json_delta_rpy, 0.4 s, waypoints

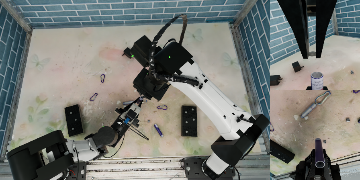R 260 -40 220, -5 26 -96, -59 -79 -19, 7. L 251 -25 166, 78 -62 5, -60 -78 -21, 12. Camera 52 -13 828, 35 0 -94, -3 -100 -2

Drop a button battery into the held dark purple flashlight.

{"right": {"position": {"x": -0.4, "y": 0.3, "z": -3.6}, "rotation": {"roll": -0.2, "pitch": 0.5, "yaw": 0.1}, "grip": 0.00}, "left": {"position": {"x": 0.4, "y": -0.8, "z": 1.4}, "rotation": {"roll": -0.2, "pitch": -0.1, "yaw": 0.0}, "grip": 0.00}}
